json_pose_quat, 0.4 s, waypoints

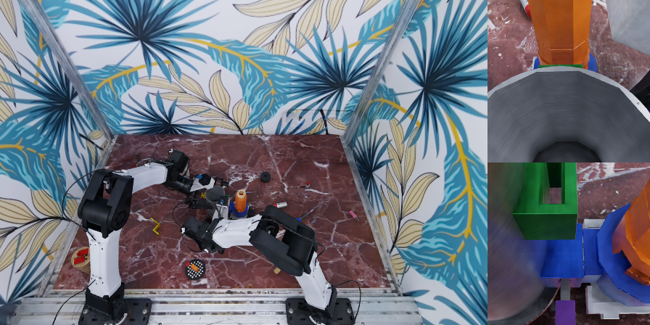R 293 -7 32, 72 -16 -67, -22 -98 1, 20. L 358 38 74, -17 -85 -50, -98 20 -1, 72. Camera -109 -65 883, 62 -1 -78, 0 -100 1
{"right": {"position": [0.293, -0.007, 0.032], "rotation": [0.047, 0.908, -0.098, 0.404], "gripper": 0.020}, "left": {"position": [0.358, 0.038, 0.074], "rotation": [0.385, 0.546, -0.671, 0.320], "gripper": 0.072}}

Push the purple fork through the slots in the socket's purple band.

{"right": {"position": [0.284, -0.007, 0.033], "rotation": [0.050, 0.911, -0.088, 0.399]}, "left": {"position": [0.355, 0.038, 0.073], "rotation": [0.392, 0.549, -0.670, 0.311], "gripper": 0.058}}
